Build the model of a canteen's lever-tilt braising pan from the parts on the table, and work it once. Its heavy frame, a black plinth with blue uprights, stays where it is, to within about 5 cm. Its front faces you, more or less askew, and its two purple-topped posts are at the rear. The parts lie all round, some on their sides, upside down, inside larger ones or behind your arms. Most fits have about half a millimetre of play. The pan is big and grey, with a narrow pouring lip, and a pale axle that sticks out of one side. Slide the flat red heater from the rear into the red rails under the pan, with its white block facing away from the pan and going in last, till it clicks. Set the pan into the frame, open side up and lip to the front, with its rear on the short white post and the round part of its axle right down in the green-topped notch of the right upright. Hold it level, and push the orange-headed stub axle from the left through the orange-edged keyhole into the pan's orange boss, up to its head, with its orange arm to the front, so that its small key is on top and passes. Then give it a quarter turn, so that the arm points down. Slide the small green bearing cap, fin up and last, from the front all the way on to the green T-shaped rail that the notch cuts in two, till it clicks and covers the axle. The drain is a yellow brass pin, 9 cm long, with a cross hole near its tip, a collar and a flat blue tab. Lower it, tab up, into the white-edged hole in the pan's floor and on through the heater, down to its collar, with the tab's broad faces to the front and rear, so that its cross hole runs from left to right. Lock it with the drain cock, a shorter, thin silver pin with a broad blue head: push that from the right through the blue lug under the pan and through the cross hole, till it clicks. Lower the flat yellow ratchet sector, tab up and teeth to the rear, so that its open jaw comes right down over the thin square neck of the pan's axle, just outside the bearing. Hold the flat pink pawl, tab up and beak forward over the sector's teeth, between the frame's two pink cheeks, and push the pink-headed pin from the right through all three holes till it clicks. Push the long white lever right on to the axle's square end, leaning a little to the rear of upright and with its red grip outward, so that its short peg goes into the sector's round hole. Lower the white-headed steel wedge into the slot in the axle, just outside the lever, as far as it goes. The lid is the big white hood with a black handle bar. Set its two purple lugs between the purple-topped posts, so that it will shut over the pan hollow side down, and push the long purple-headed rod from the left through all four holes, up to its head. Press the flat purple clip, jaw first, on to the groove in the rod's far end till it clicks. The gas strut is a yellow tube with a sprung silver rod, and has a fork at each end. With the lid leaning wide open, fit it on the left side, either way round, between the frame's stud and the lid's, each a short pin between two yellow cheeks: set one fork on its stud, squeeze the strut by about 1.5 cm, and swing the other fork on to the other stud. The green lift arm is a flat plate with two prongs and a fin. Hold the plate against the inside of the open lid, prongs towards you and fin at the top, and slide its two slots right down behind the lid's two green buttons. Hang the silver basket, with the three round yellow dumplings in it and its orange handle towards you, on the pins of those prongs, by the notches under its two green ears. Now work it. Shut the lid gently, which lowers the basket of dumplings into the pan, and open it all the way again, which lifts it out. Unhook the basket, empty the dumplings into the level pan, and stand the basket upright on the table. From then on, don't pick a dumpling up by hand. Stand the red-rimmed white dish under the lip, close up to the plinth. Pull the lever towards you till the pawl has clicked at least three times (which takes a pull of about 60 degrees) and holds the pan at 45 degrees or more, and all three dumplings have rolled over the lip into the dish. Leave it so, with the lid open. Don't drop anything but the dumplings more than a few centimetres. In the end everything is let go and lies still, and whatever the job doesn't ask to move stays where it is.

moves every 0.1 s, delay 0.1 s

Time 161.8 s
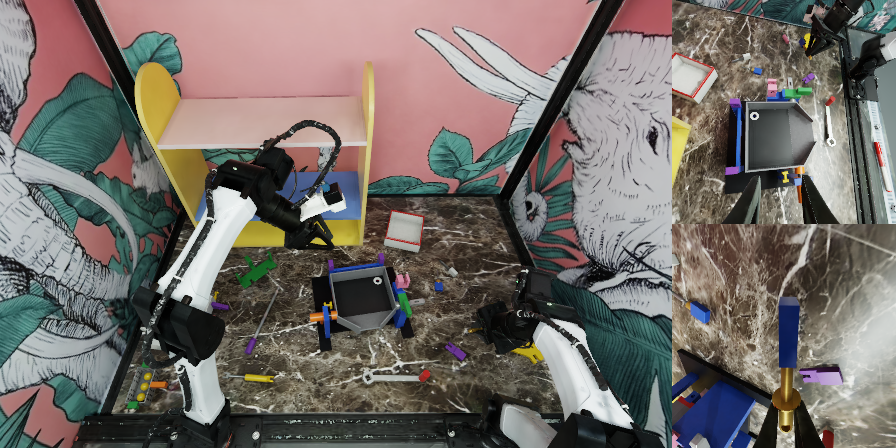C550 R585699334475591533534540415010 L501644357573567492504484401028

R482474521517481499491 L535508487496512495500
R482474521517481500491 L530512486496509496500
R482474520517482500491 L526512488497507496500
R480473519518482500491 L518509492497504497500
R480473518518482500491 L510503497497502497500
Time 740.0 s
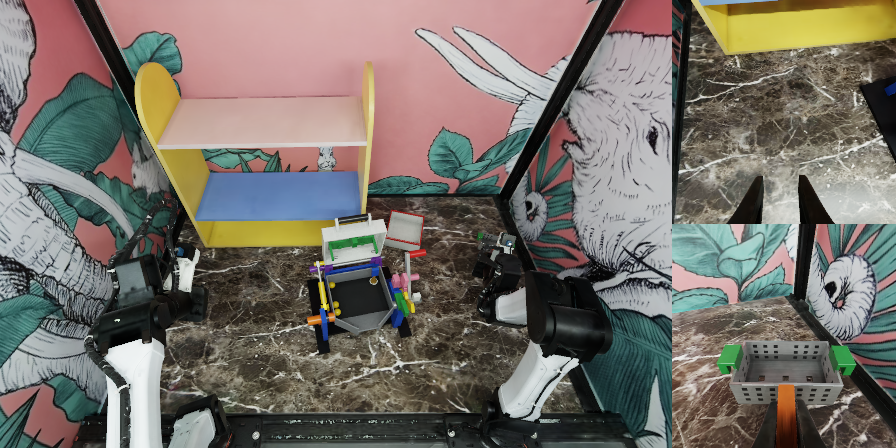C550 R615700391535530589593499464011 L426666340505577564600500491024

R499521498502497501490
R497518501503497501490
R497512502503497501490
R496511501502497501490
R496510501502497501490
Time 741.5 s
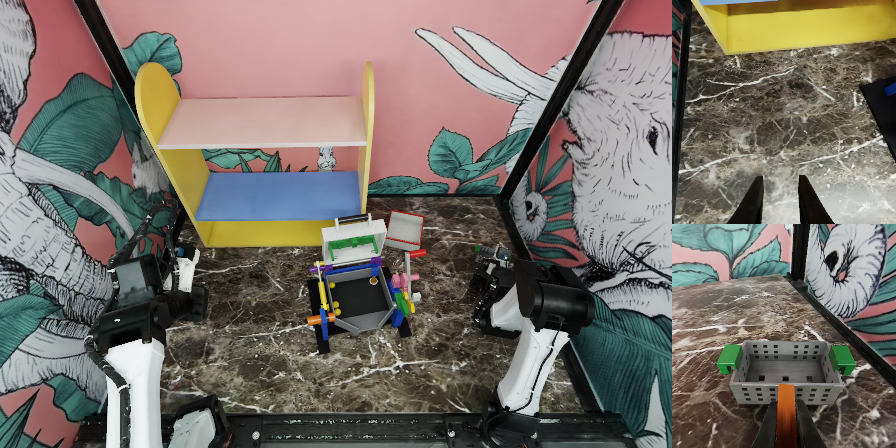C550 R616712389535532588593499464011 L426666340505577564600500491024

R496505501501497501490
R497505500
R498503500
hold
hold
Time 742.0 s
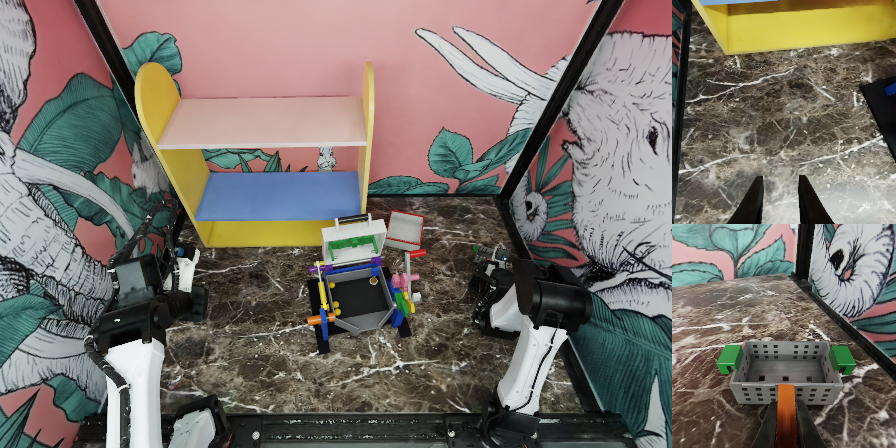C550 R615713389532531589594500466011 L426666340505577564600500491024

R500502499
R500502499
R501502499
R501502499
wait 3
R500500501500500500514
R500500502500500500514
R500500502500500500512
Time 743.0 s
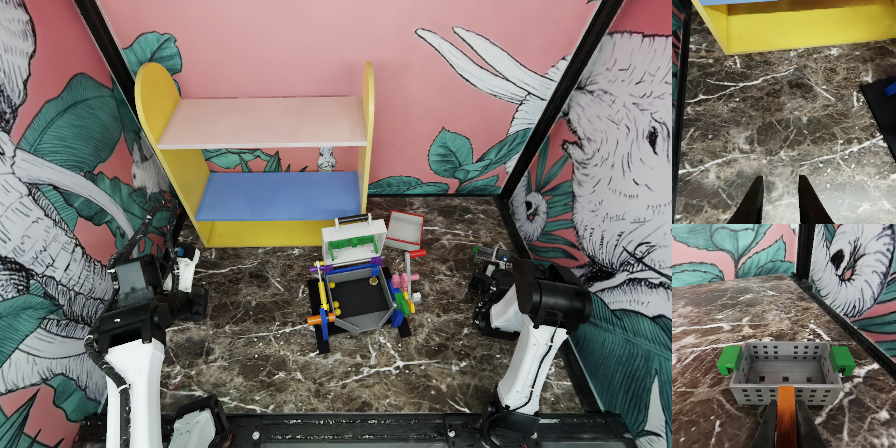C550 R615712389532530590594501466023 L426666340505577564600500491024

R500502501
R495501491
R491498481
R490497479496499500500
R493490486496498499500
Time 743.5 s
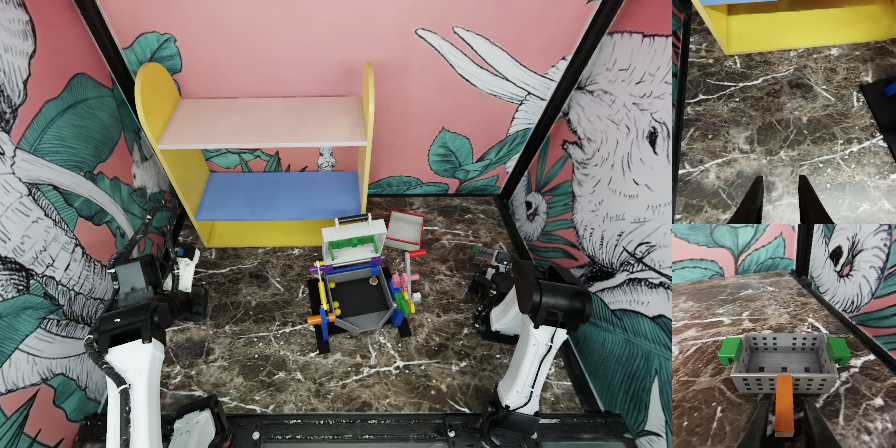C550 R614714385532533589594500466024 L426666340505577564600500491024

R496484498497497497500
R497488501495496497500
R496496501492495497505
R496498502491495497505
R497495504491494496500
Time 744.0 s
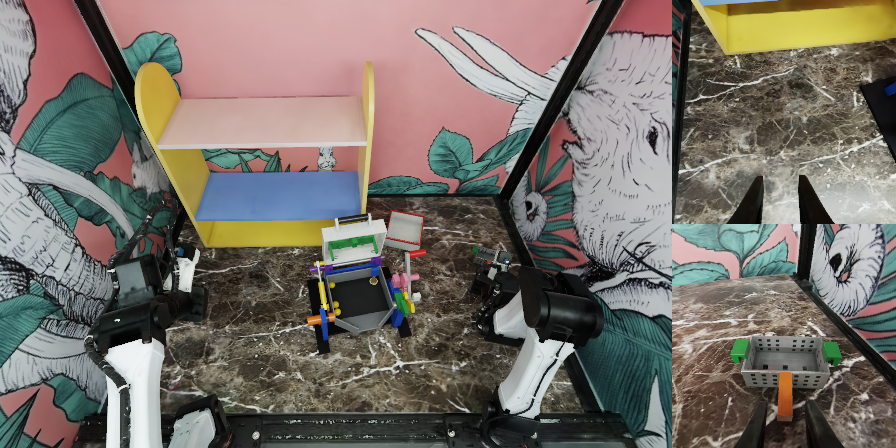C550 R613710384530534589595498469028 L426666340505577564600500491024

R498492505491494495500
R496489506489492494500
R495488507488490494500
R488487513486487493500
R482487517484484492500
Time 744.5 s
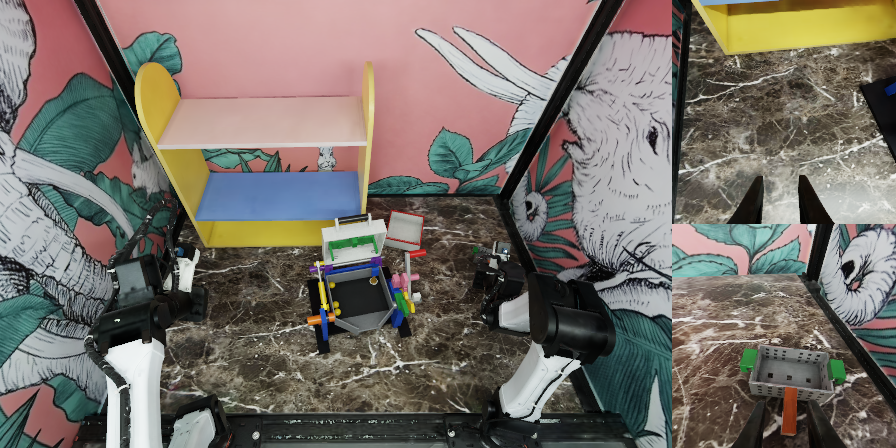C550 R613705387526539588597491476028 L426666340505577564600500491024

R473492523482481492500
R466497525481480493500
R466502518482482494500
R464507516481481495500
R464513516479480495500
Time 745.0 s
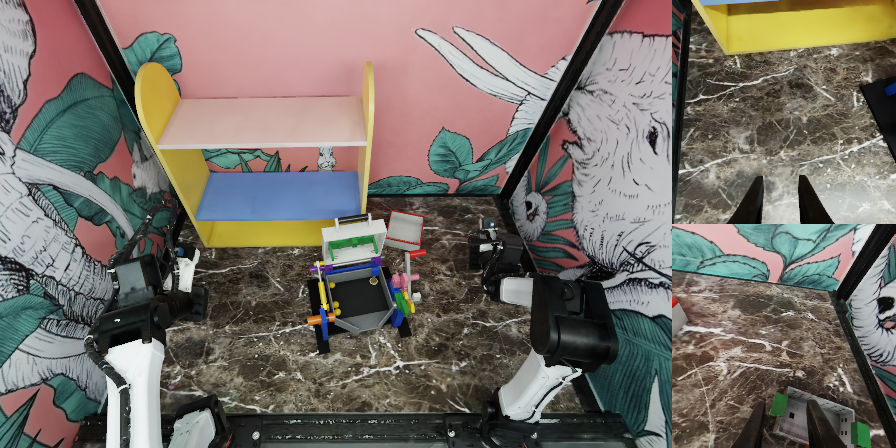C550 R605698399513548587598481495028 L426666340505577564600500491024

R462514518478477494500
R459516517478475494500
R460520509477474493500
R462521504477474493500
R463522499477473493500
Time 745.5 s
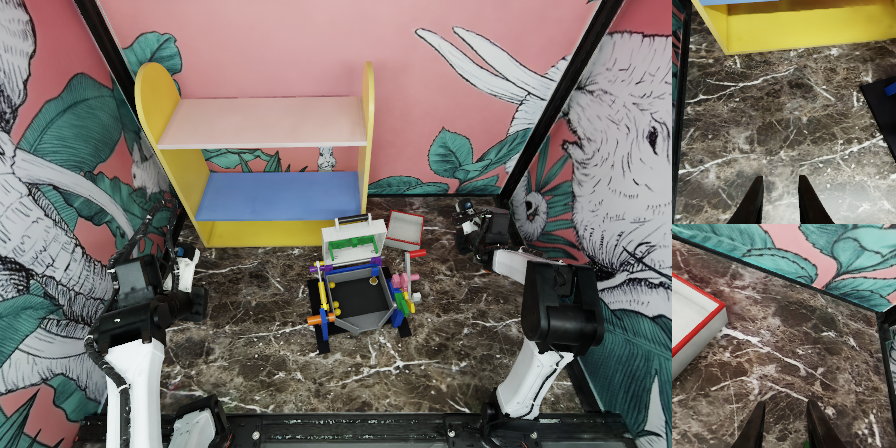C550 R593698411496563578593474526028 L426666340505577564600500491024

R463521496478473494500
R463520492478472495500
R462519489478472496500
R461517486479471497500
R460515483479471498500
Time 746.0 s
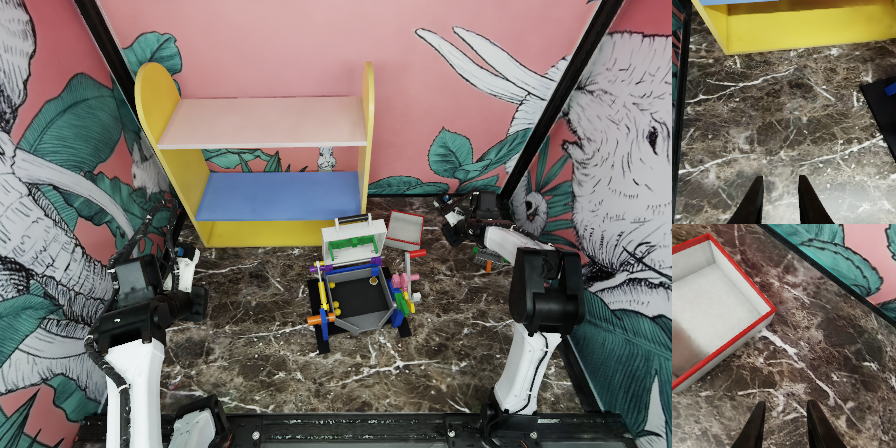C550 R583700415481576562579475556028 L426666340505577564600500491024

R460513479480471499500
R461511477481471500500
R463509474482472501500
R464508472482473502500
R465506469482474503500
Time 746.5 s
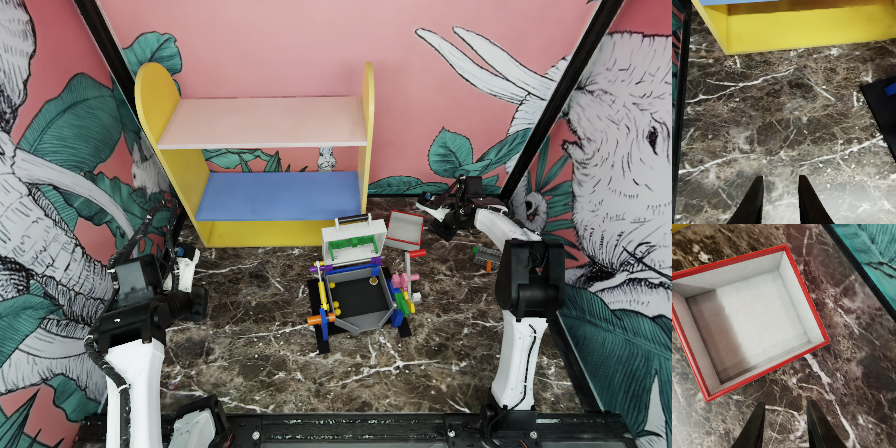C550 R572701415467584544558481579028 L426666340505577564600500491024

R464505466482474503500
R464502470484475504500
R466500474487477505500
R472500477489482505500
R476506476489486504500
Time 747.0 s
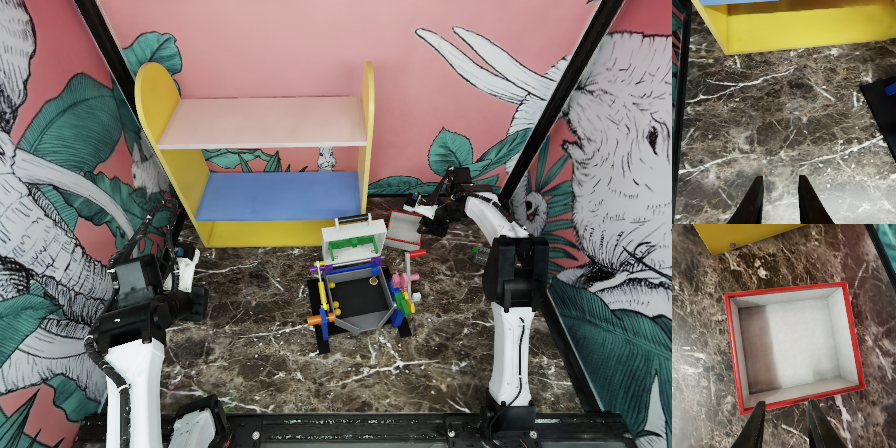C550 R564700414458586529539488591028 L426666340505577564600500491024

R479509476489490503500
R480511479490491503500
R481510480490492503500
R482509482491493503500
R483508483492494503500
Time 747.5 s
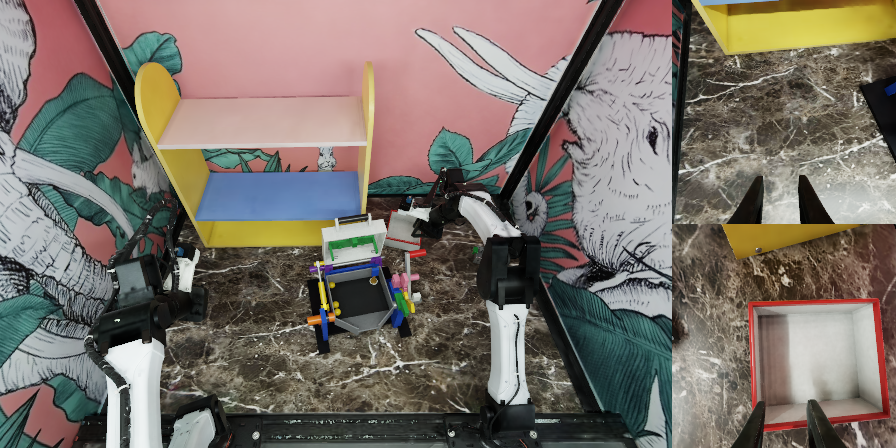C550 R560703412455587522532492594028 L426666340505577564600500491024

R483507482492494503500
R485506483492494503500
R487505483492495503500
R489504484492496503500
R490502483493496503500
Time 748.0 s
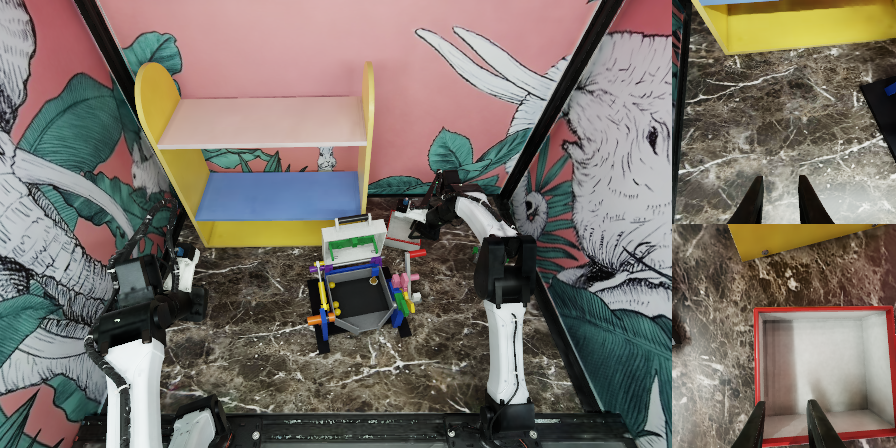C550 R558704412455587520530493595028 L426666340505577564600500491024

R490502484493496503500
R490502484493496503500
R491502485493496502500
R493502487494497501500
R496502491496499501500
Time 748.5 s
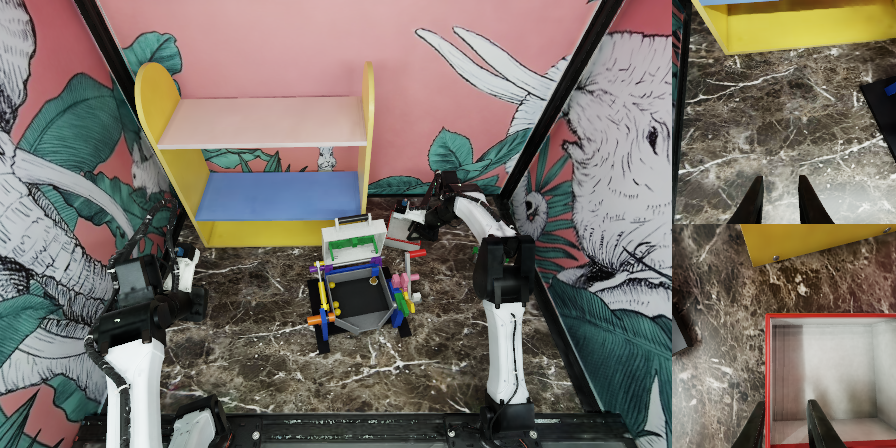C550 R556704410452586517527496596028 L426666340505577564600500491024

R500501494
R502501497
R502501498
R502501499
R502501499
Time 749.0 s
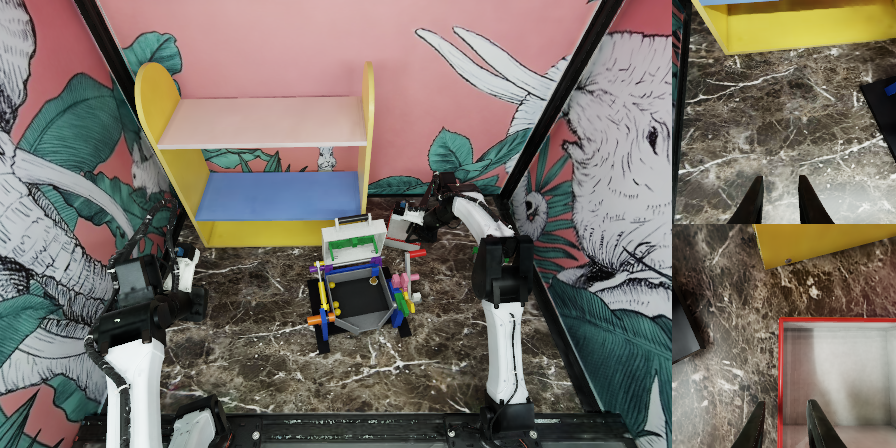C550 R555705408452586514526499597028 L426666340505577564600500491024

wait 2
R500497502
R500496502
R501496502
R501496501
R497503502
R495509503
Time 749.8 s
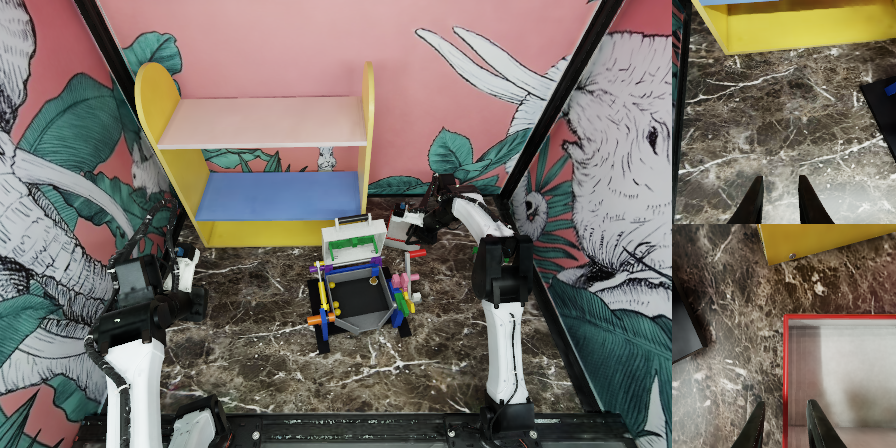C550 R555706407452587513526500597028 L426666340505577564600500491024

R494512504
R494512505
R494511504
R494513503
R494516502
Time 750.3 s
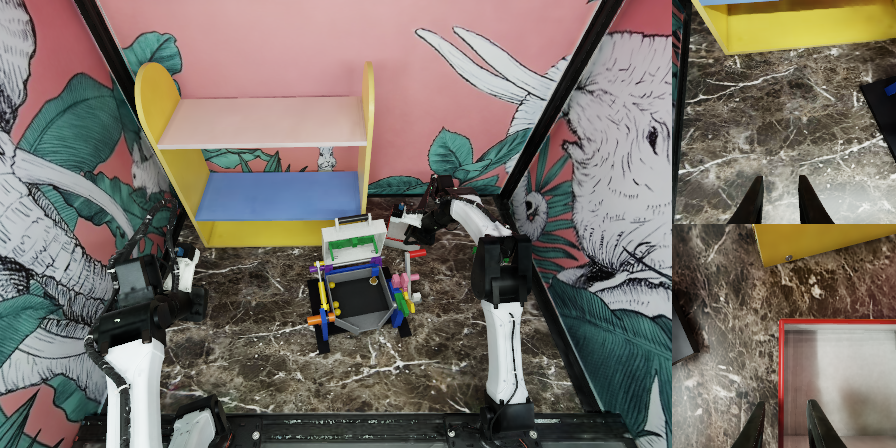C550 R554707408451586515526499596028 L426666340505577564600500491024

R494517502
R494519501
R494521501
R496521500
R497519500
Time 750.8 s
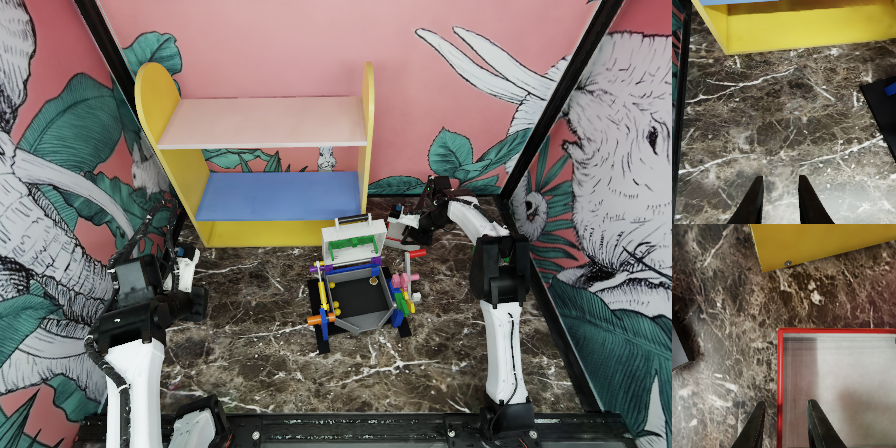C550 R552708409451586516526497596028 L426666340505577564600500491024

R498517499
R499516499
R499516499497500499500
R499515499497500499500
R499513499
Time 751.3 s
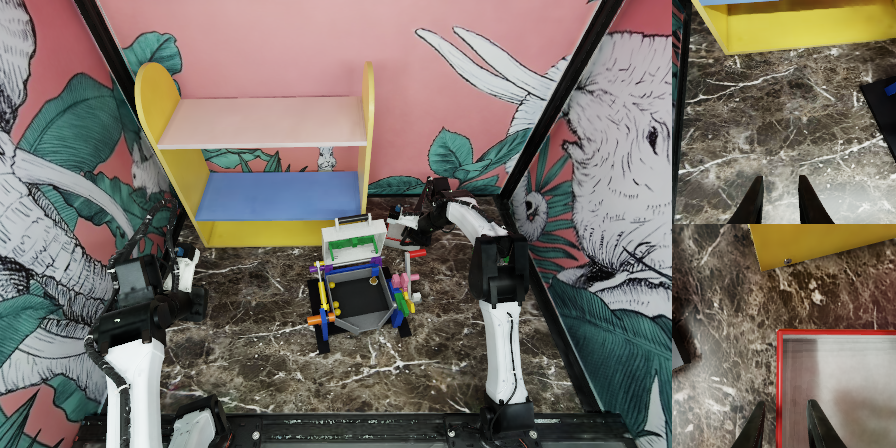C550 R552710409451586515526498596028 L426666340505577564600500491024

R499507500
hold
R501497502
R501497503
R501497503
R501497502
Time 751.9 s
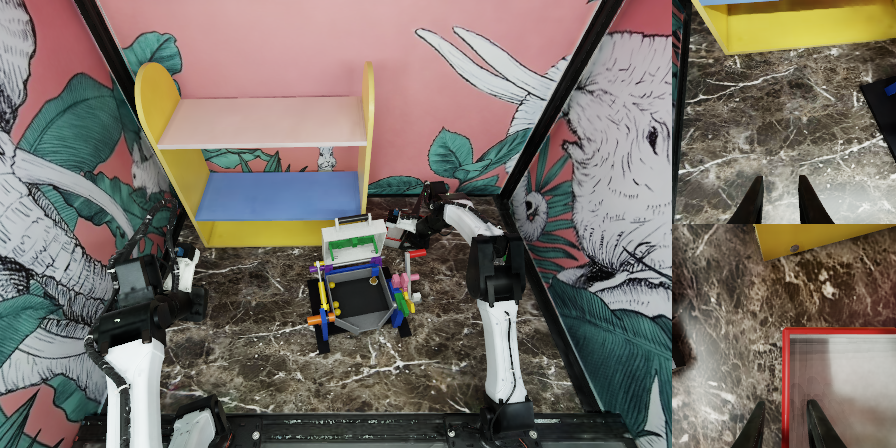C550 R551714408451587513526501596028 L426666340505577564600500491024

R501498502
hold
hold
hold
hold
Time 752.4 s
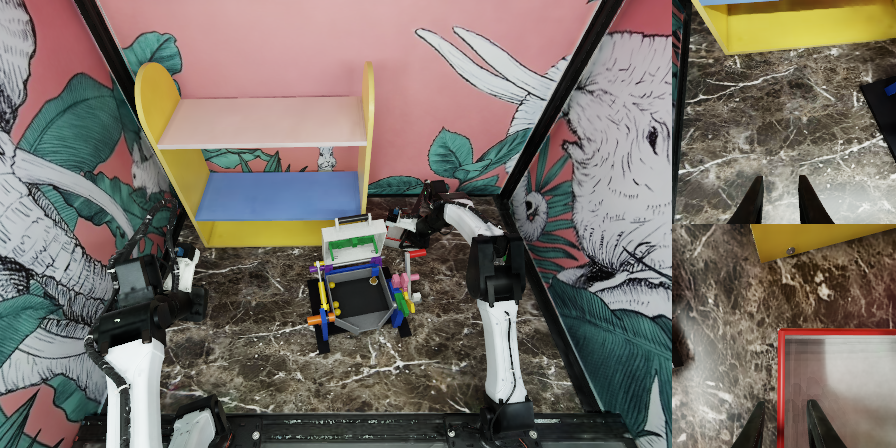C550 R552713409452586513526500596028 L426666340505577564600500491024

hold
R501494500500500504500
R501489499499500509500
R499489499499499508500
R499490499499499507500
R499494498499499505500
R498498496498499504500
R499500496498499504500
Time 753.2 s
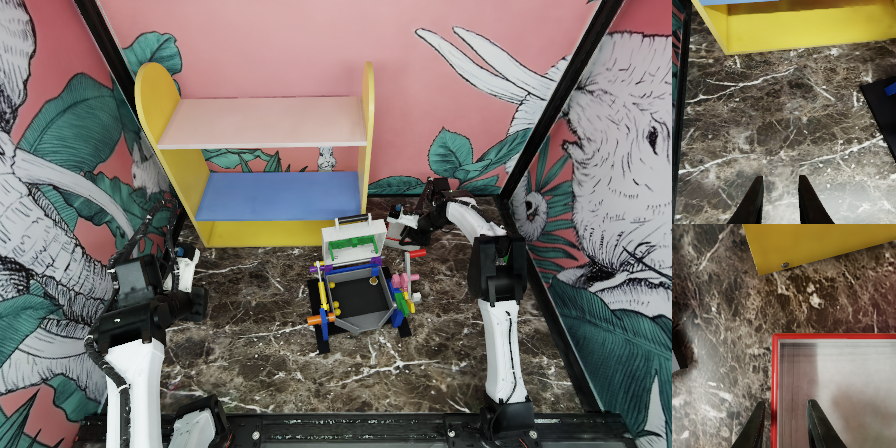C550 R551710410448584514527500596028 L426666340505577564600500491024

R499500496499499504500
R499500497499499503500
R500501498
R500502498
R500502498
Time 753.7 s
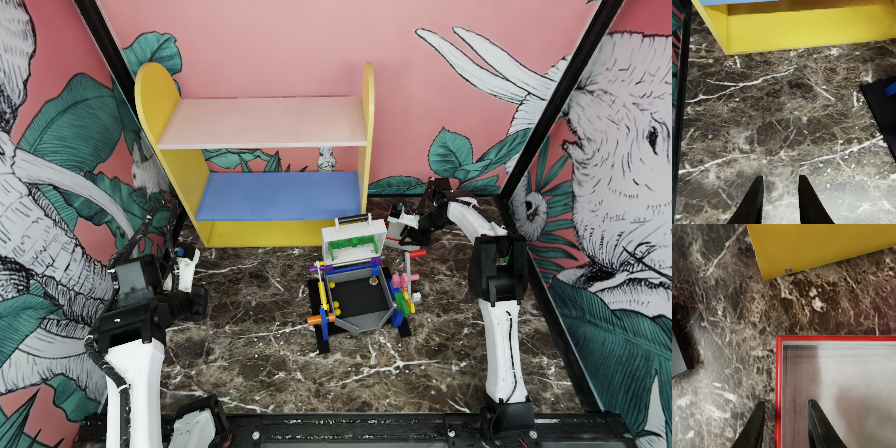C550 R551710409445583513526501597028 L426666340505577564600500491024

R500502498
R501503499
R501503499
R501503499
R501502499
R501502498
R502501498
R502501499
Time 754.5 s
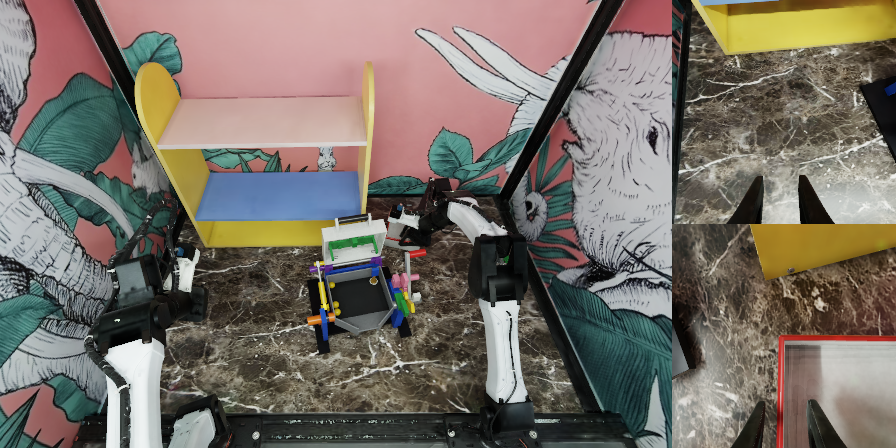C550 R551711408445583512526503597028 L426666340505577564600500491024

hold
R501498501
R500498501
R500498501
R500498501
R500498501
R500498501
R500498501
R500498501
R500498501
R500498501
hold
R500498501501500499472
R500498501501500499472
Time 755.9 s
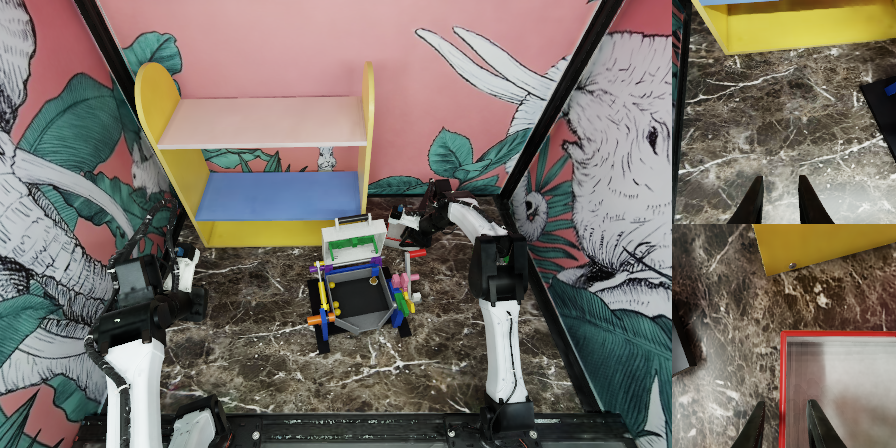C550 R551711408445583512526503597020 L426666340505577564600500491024

R500498501501500499489
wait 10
R501494500
R501488500
R501476500
R500464499
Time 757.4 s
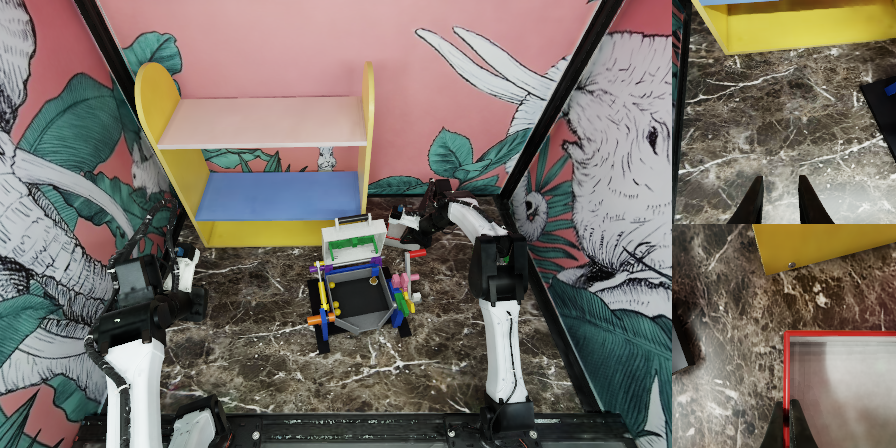C550 R552710409446583512526502597004 L426666340505577564600500491024

R498467499
R497473501502500503497
R496480500502500503497
R496482501502500503497
R495482502503500504497
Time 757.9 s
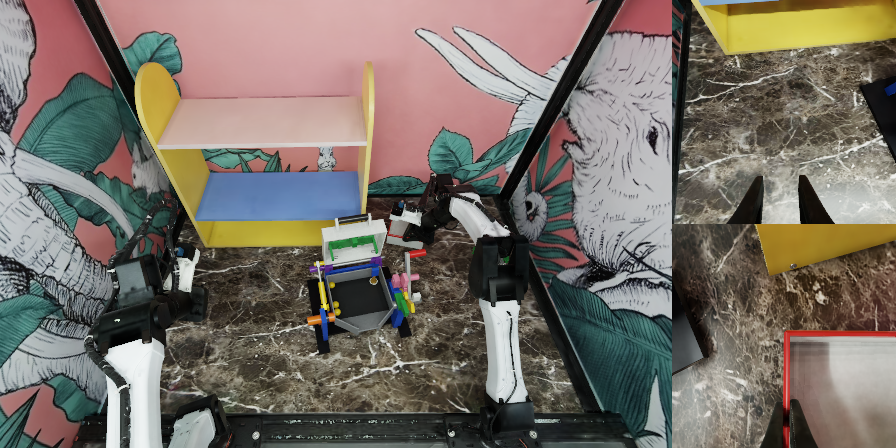C550 R553707407449585510526504596004 L426666340505577564600500491024

R495481504504500504497
R495481504504499504497
R495483504504499504497
R495487503503499504496
R496493501501499503496
